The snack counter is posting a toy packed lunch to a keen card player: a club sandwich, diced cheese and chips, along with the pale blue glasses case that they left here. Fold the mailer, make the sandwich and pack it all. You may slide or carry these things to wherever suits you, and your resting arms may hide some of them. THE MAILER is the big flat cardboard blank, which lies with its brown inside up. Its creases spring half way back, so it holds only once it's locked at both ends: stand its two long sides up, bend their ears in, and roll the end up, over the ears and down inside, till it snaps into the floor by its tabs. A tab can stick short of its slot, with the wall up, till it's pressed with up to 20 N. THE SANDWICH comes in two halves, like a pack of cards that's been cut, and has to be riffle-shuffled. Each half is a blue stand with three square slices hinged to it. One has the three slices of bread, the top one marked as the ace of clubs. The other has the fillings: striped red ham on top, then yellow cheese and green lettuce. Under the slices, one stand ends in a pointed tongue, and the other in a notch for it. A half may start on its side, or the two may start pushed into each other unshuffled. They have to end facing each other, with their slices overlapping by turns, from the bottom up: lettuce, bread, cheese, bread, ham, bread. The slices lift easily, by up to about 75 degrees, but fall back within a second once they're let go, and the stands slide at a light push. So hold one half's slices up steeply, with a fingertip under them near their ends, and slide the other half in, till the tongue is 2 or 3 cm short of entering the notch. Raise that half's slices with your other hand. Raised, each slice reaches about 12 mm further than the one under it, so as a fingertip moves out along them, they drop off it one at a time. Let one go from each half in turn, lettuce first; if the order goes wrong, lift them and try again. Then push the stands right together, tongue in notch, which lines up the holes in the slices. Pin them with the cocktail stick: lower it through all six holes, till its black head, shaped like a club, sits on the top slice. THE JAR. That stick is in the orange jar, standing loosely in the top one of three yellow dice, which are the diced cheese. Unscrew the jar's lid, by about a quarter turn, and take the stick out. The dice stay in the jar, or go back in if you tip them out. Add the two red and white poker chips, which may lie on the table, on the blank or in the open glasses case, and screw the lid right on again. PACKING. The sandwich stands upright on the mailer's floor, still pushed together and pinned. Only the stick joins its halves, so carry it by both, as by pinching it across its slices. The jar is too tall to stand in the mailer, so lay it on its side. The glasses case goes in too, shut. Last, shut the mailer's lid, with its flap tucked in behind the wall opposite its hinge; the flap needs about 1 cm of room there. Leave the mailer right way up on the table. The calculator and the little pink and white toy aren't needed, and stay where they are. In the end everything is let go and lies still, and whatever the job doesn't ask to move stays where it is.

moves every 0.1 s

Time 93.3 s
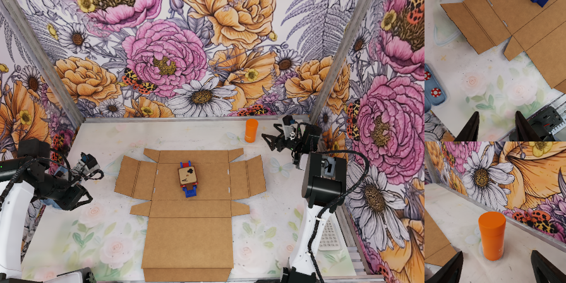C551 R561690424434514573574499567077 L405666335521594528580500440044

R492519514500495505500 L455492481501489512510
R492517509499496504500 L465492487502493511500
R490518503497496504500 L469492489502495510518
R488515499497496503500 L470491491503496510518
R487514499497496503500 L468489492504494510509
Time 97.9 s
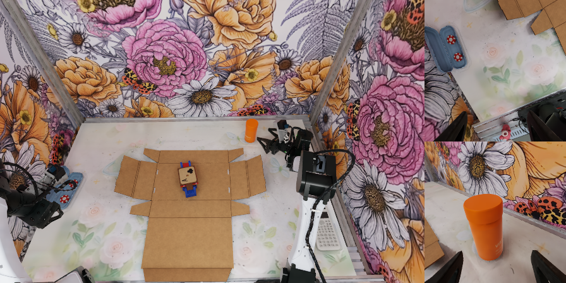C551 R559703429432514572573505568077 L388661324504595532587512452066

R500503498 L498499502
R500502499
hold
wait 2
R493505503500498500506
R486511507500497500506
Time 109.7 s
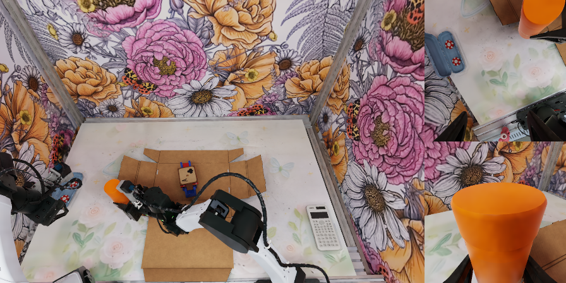C551 R421691348409516538538501592053 L391661326505595532586512451066

R483490478503502506490 L530497498498496502500
R483486480503502506490 L527498497498493502500
R483484480503502507490 L528498497497494502500
R488481488504502507490 L516499496498493502500
R493479498503503507490 L510498496499492502500
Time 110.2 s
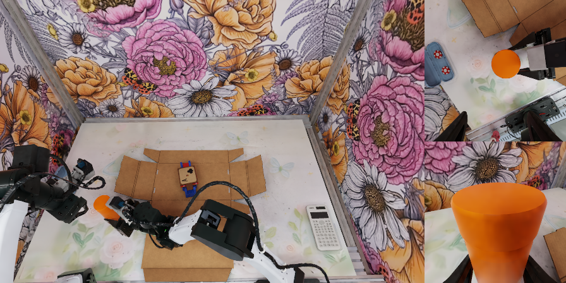C551 R414696336408519533534501594053 L405660327506595530585511448066

R498479507503504507490 L509497497499493502500
R498478509503504507490 L512496497500495502500
R499479509503504506490 L510496497500496502500
R499479508503504506490 L506497498500495502500
R499480508503504506490 L504498498500496502500
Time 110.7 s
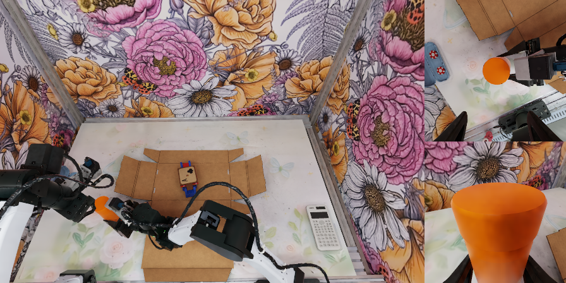C551 R414696336408519533534501594053 L411659326506595529586510450066

R499480508503504506490 L504498498500496502500
R499481509503504506490 L505498498500497502500
R499481509503504505490 L505498499500497502500
R499481509503504505490 L502498499500498503500
R499481509503504506490 L499498499500498503500
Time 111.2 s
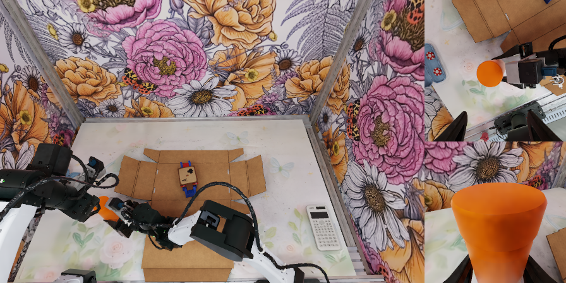C551 R414696336408519534534501594053 L414659326507595529587509451066

R499481508503504505490 L497499499500498503500
R499481509503504505490 L496499499500498503500
R500481509503504505490 L496500499500498503500
R500481509503504505490 L496500499500499503500
R500481508503504505490 L496500500500499504500
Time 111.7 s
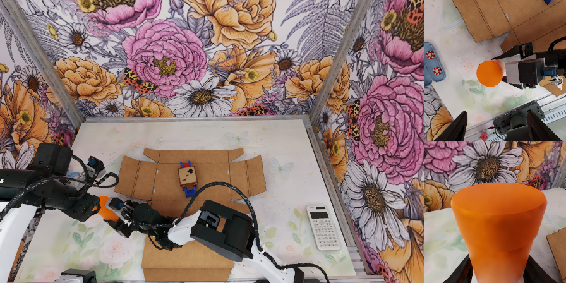C551 R414696336408519534534501594053 L414659326507595529587509452066

R499481508503504505490 L496499499500499504500
R500481508503504505490 L496499499500499503500
R500481509503504505490 L497499499500499503500
R500481509503503505490 L497500500500499503500
R500481509503503505490 L497500500500499503500
R499481508503503505490 L497500500500499503500
R499481506503503505490 L497499500500500503500
R499481507503503505490 L497499500500500503500
R499481507503503505490 L497499499500500503500
R499481507503503505490 L497500499500500503500
R499481507503503505490 L497500499500500503500
R499481508503503505490 L497500499500500503500
R499482507503503505490 L497500499500500503500
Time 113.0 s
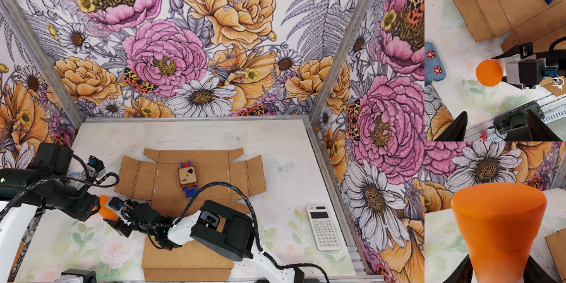C551 R414695336408518535535501594053 L414659326506595529588509453066

R499484505502502505490 L497500499500500503500
R500485504502502504490 L497500499
R500486504502502504490 L497500499
R500486504502502504490 L498499499
R500486504502502504490
R500486504502502504490
R500486503502502504490
R500486503502501504490
R500486503502501504490
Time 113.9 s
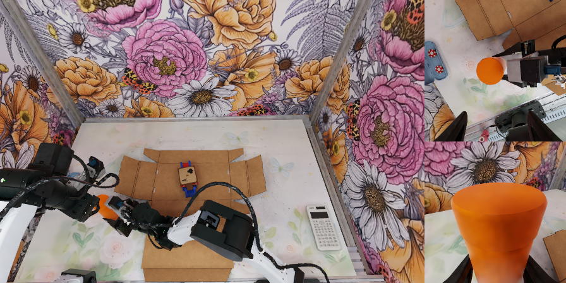C551 R414695337408517535536500593053 L414658326504596529587510452066

R500486503502501504490
R500486503502501504490
R500486503502501504490
R500486503502501504490
R500487503502501504490
R500489503501501503490
R500491502
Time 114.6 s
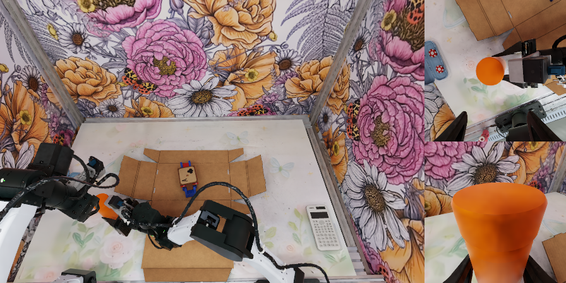C551 R414693337408515536536500593053 L413658326504596529587510452066

R500493502
R500493502
R500493502
R500493502
R500493502
R500493502
R500494502
R501494501
R501495501
R501495501
R501495501
R501495501
R501495501
R501495500
R501495500
R501496500
R500496500
R500496500
R500495500
R501496500
R500496500
R500496500
R500496500
R500496500
R500496500
R500496500
R500496500
R500496500
R500496500
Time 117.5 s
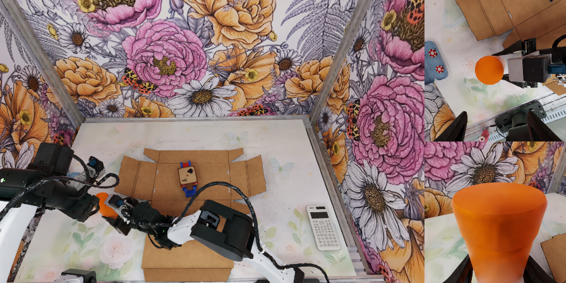C551 R414693337408514536537500593053 L414658326504596529587510452066

R500496500
R500497499
hold
hold
hold
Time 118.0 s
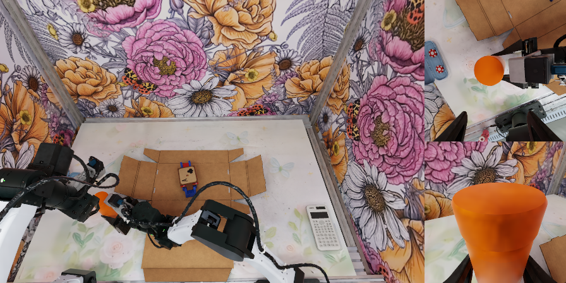C551 R414691337408514536537501593053 L414658326504596529587510452066

R500502500
R500502500
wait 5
L502502506502507499500
L503504511504515497500
L502507514505521497500
L502511515504524497500
L504513515504527498506
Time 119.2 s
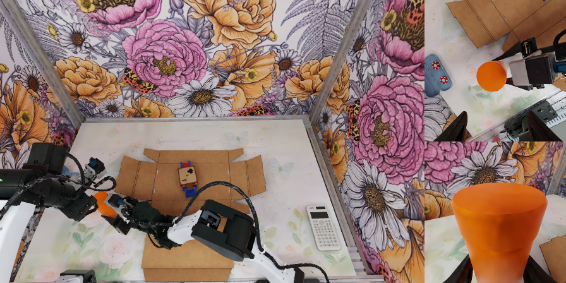C551 R414691337408514536537501593053 L412659329509594531579512439067

L504513515504528497506
L503514515503529498506
L502515515502529498500
L503515514502528498500
L503514512502526497500
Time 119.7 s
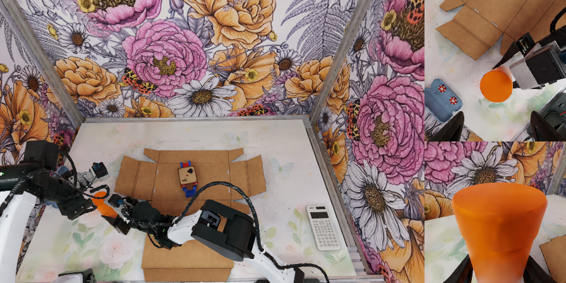C551 R414691337408514536537501593053 L411662333518594530557515419074

L504513509502521497500
L504512508502519497505
L503511508501517497505
L501512508501516497500
L501512508500514497500
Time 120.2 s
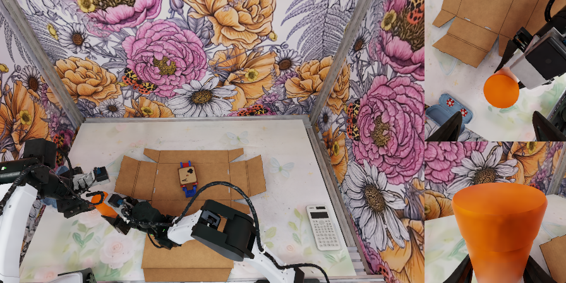C551 R414691337408514536537501593053 L410665335522593528540517410078

L503509506500510497500
L504508503500507496500
L504506502499504496500
L505506501499502495500
L505506501498501495500
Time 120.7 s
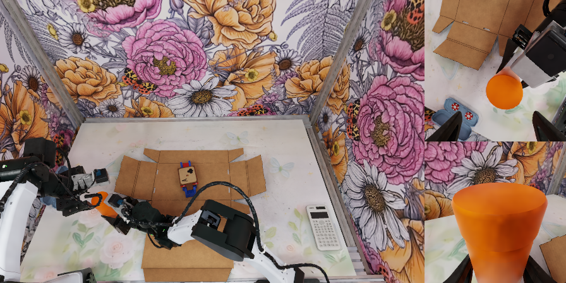C551 R414691337408514536537501593053 L410665337523593528532520407078

L504506501498501495500
L504506501498501495500
L504507501498501495500
L504507501498500495500
L504506501498500495500
L504507501498500495500
L504507500498500495500
L504507500498500495500
L504507500498500495500
L504507500498500495500
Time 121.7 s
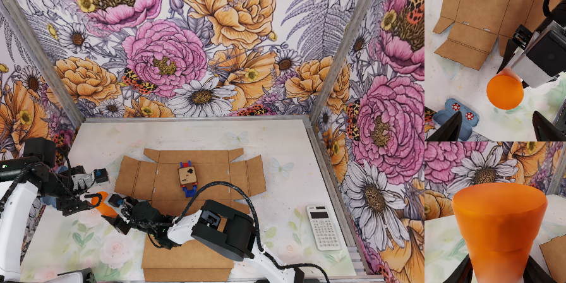C551 R414691337408514536537501593053 L410665337524593528532520407078

L504507500497500495500
L504505500498500496500
L503503501499500497500
L503503500
L502503500
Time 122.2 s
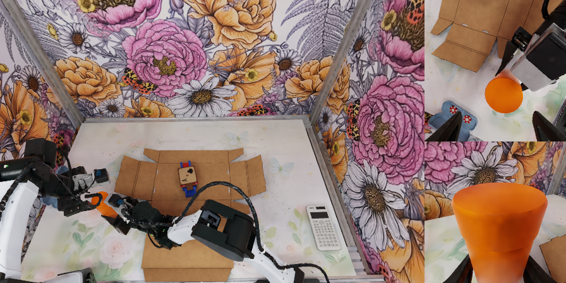C551 R414691337408514536537501593053 L411666337526593527532518407078

L502502500
L502501500
L502501500
L502502500
L502501500
L501502500
L501502500
L501502500
hold
L501502499
L501502499
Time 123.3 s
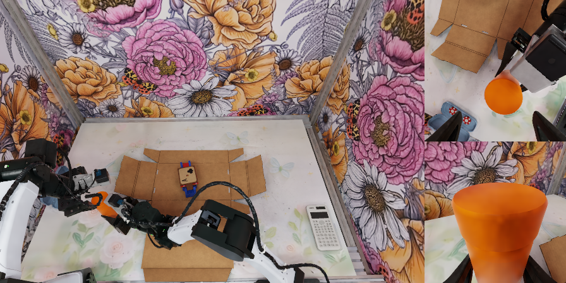C551 R414691337408514536537501593053 L411667337527592527532518407078

hold
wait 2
L502509500495501499500
L504516500491503498500
L504516500491503498500
L506516498491503498500
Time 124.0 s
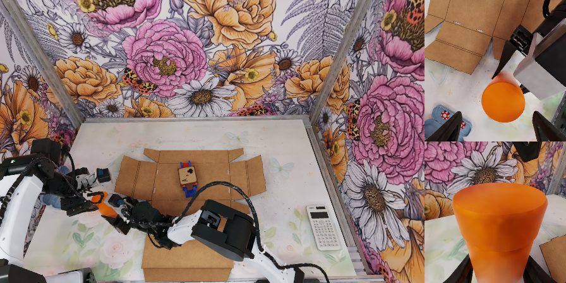C551 R414691337408514536537501593053 L411671337529594520532511406078

L507513497492503499500
L508512497492504499500
L507510497494503499500
L505509496494503499500
L505508497495503500500
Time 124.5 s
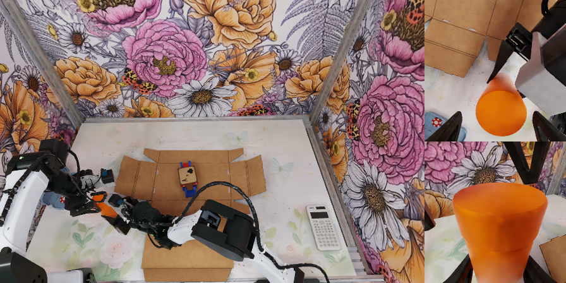C551 R414691337408514536537501593053 L412674337530594514531505405078

L506509498495503499500
L506510499494503499500
L506509499495503500500
L505506499496503500500
L504503498498502500500
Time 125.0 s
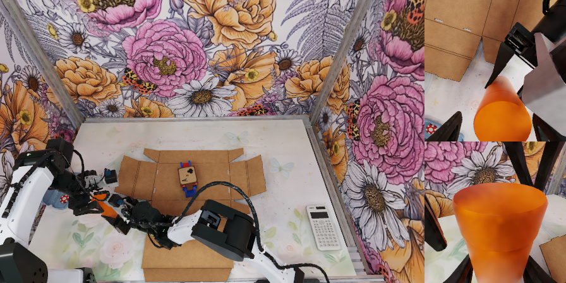C551 R414691337408514536537501593053 L413677338531595509529500404078

L503502497
L503502497
L503502497
L503501497
L503501496
L503501496
L503501496
L503501497
L503501496
L502501497
L502501497
L502500497
L502500497
L502500498
L502500498
L502500498
L502500498
L502500498
L501500498
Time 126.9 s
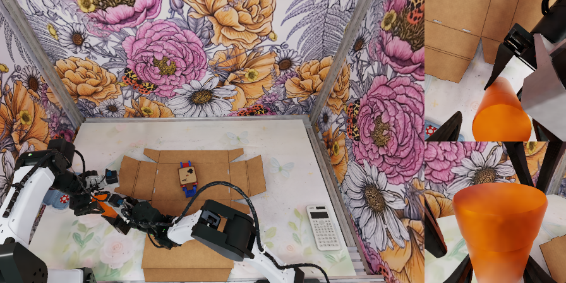C551 R414691337408514536537501593053 L414678338531595509528500404078

hold
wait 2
L500500499499500500494
L500500499499500500494
L500500499499500500488
L500500499499500500488
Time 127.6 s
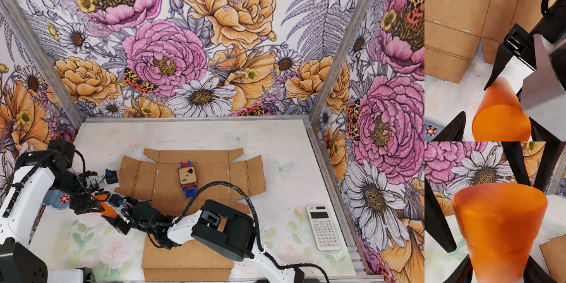C551 R414691337408514536537501593053 L414678338531595509528500404066

L500500499499500500488
L500500499499500500488
L500500499499500500488
L500500501500500500488
L499500502501500500488
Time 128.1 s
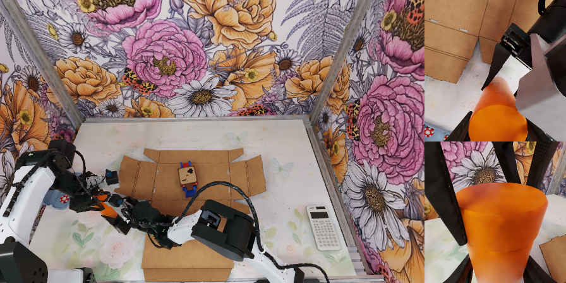C551 R414691337408514536537501593053 L414678337532595507528498404052

L499499502501500501494
L499499502501500501494
L499499502501500501494
L499499502501500501504
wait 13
R500501499500500500520
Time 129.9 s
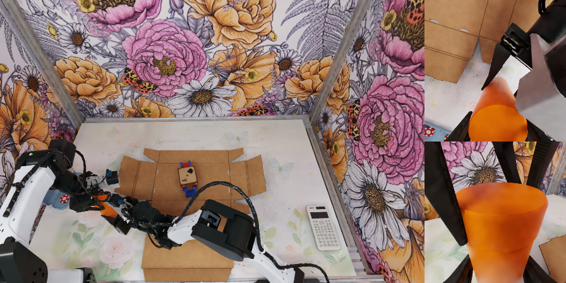C551 R414691338408513537537501593053 L414678337531595507527498404052

R500500499500500500520
R500501499500500500519
R501501500
hold
hold
R500499500503500508500
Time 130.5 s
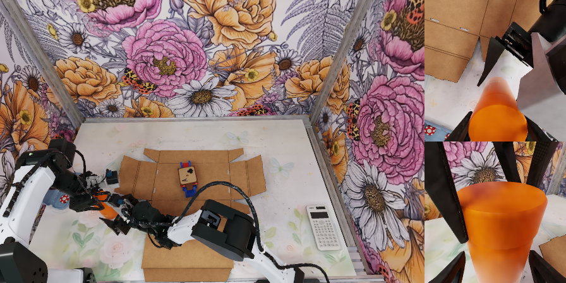C551 R413691338408513537537501593072 L414678337531595508527499404052

R500498500506500515500
R500503500507500516500
R501508500505500513500
R502504500504500511500
R502499500504500511500
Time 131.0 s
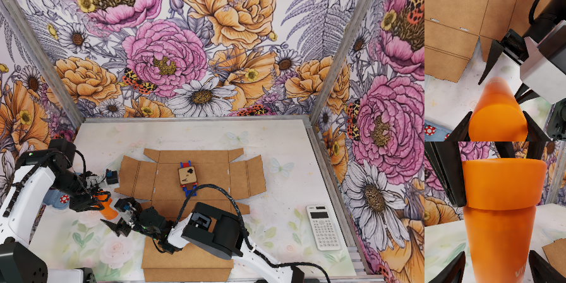C551 R413694338407497537537501593072 L414678337531595508527499404052

R501497500504500510500
R501497500503500507500
R501498500502500504500
R501498500
hold
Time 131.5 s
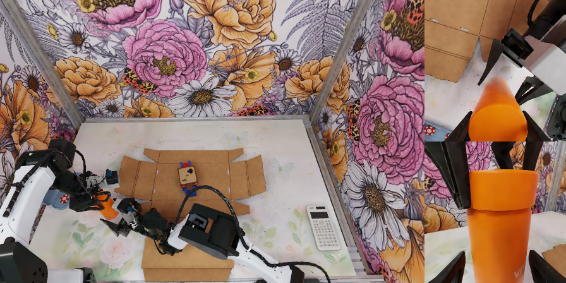C551 R413693338408489537537501593072 L414678337531595508527499404052

R501502501
R500503501
R500504501
R500505501
R501505501
R501506501
R501505501
R501505501
R501506501
R501506501
R501505501
R501506500
R501506501
R501506501
R501506501
R501506501
R501506501
R501505501
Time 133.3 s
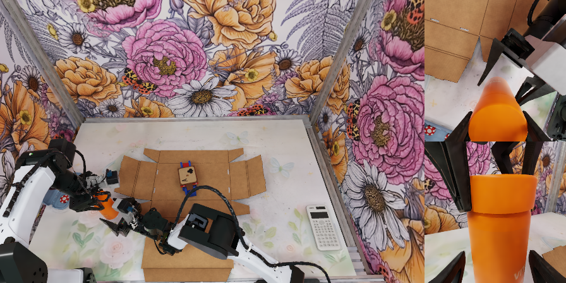C551 R413693338408489536537501593072 L414678337531595508527499404052

R501504501
R501503501
R501503501
R501503501
R501502501
R501502501
R501502501
R501502501
R501502501
R501502501
hold
R500502500
R500502500
R500502499
R500502499499500499460
R500502499499500499460
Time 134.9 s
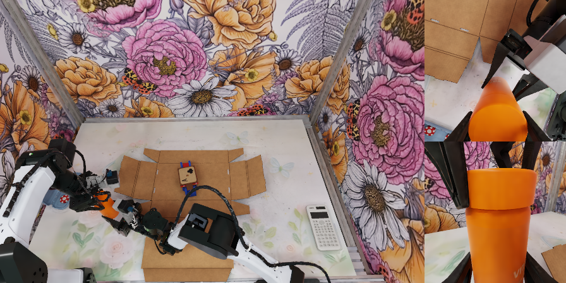C551 R413693338408489537537501593054 L414678338531595508527499404052

R500502499499500499460
R500502499499500499460
R500502499500500499460
R500502499500500499460
R500502499
R500502499
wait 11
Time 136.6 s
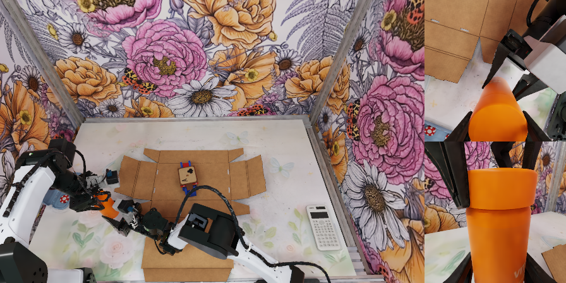C551 R413693338408489537537501593053 L414678338531595508527499404052

L500501499500500500521
L500501499500500500521
L500501499500500500514
R500493500
R500490500501500503490
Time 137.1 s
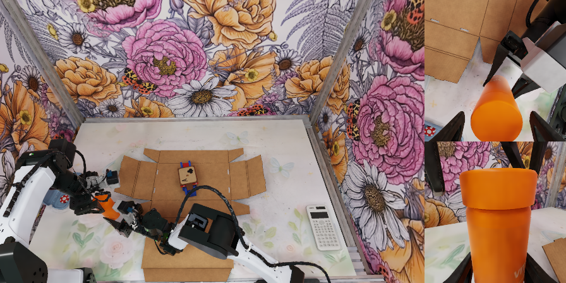C551 R413696338407493537537500593053 L414678338531595508527499404072

R500490500501500504490
R500491500501500503490 L498492500500493502500
R500491500501500503490 L497485500500485504500
R500490500502500506490 L496478501501478506500
R500490500504500508490 L495473502502475508500
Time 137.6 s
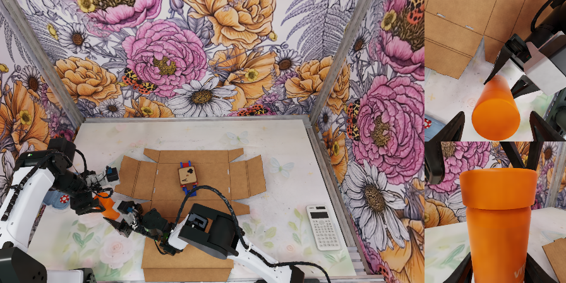C551 R413696338407492537537500593053 L414675338529595511539499408072

R500490500504500508490 L493474501502473509500
R499490500504500507490 L492479500501471509500
R499486501503500506490 L492484497501470508500
R498482501503500507490 L492487496501470508500
R498482501503500506490 L492487495502469507500
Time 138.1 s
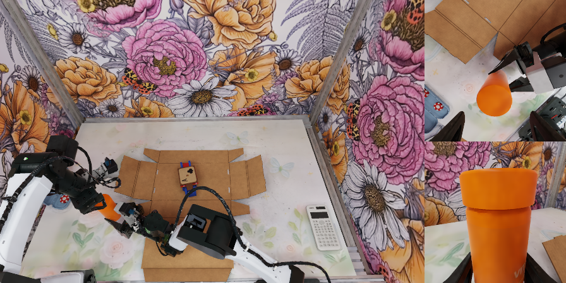C551 R414698338407491537537499593053 L415669336518597519565503424072

R498483500503500506490 L492489494502470507500
R498483500502500506490 L492492496502477506500
R498483500502500506490 L492494496501480506500
R498483501502500506490 L493496495499482505500
R498483501502500506490 L495496494499482505500
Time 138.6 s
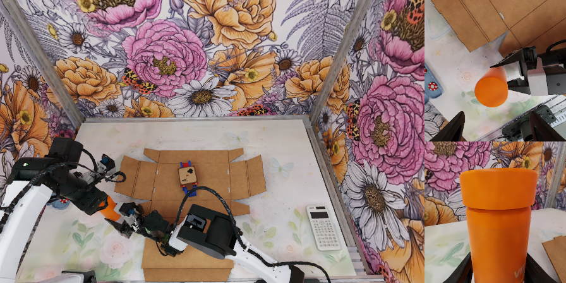C551 R414698338407491537537499593053 L415667334510597522581505442072

R498483501502500506490 L495496494500484505500
R498483501502500506490 L494495497501488504500
R498483501502500506490 L492495499501492504500
R498484501502500506490 L492497501501495504500
R498487500502500505490 L493497501502496504500
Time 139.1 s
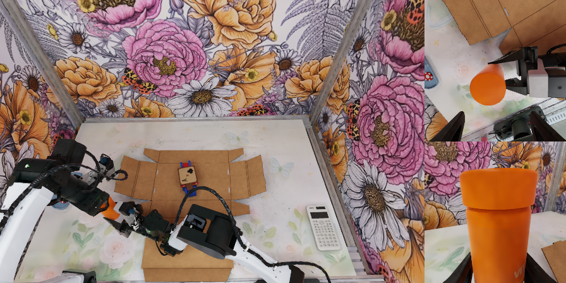C551 R414695338408488536537499593053 L415667332507598521587504450072

R499492500501500503490 L493496502502497504500
R499497500 L493496502502498505500
L493496502502498505500
L493496502502498505500
L494496502502498504500
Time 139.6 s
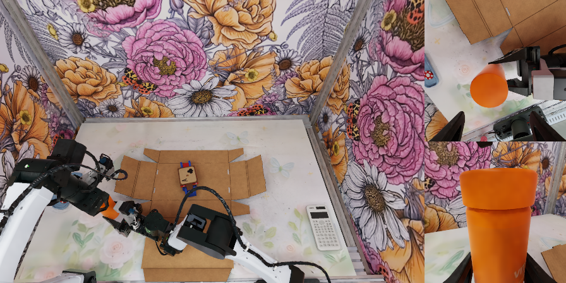C551 R413694338408486536537499593053 L415667332507598521587505451072

L494496502502499504500
L494496502502499504500
L494496502502499504500
L494496502502499504500
L494496502502499504500
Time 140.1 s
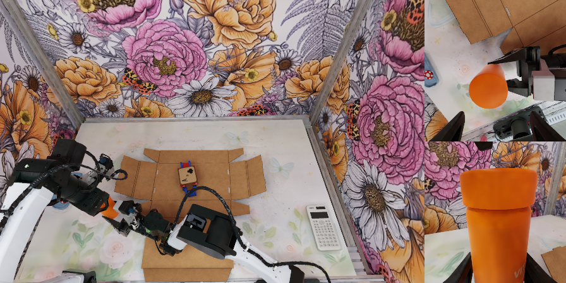C551 R413693338408485536537499593053 L415667332506598521587505451072

L494496502502499504500
L495496502502499503500
L497496502502499503500
L499501505499500502500
L499505506497500501500
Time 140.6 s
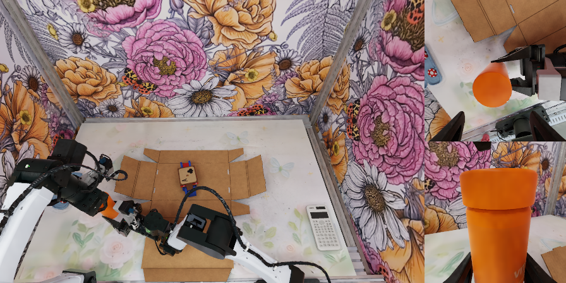C551 R413693338408485536537499593053 L414667332503598521587507452072

L500508508495500501500
L500509508495500501500
L500508508495500500500
L500507508496500500500
L500508508496500500500
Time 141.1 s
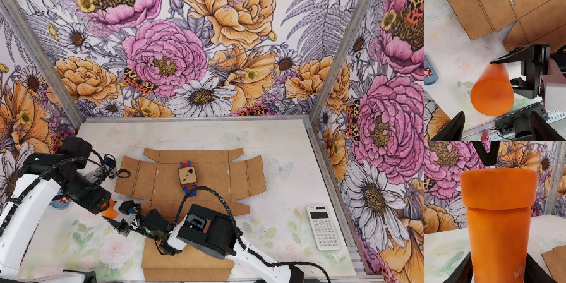C551 R413694338408486536537499593053 L414671334503599514587504451072

L500507508496500500500
L500504507
L500501506
L500499505
L500499505
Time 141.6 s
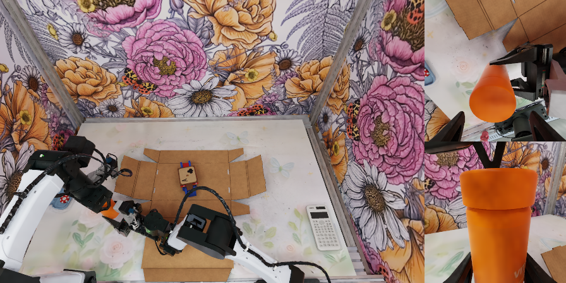C551 R413694338408486536537499593053 L414672334502599511587503451072

L500500504
L500500504
L500500504
L500500504
L500500504
L500500504
L500499504
L500499502
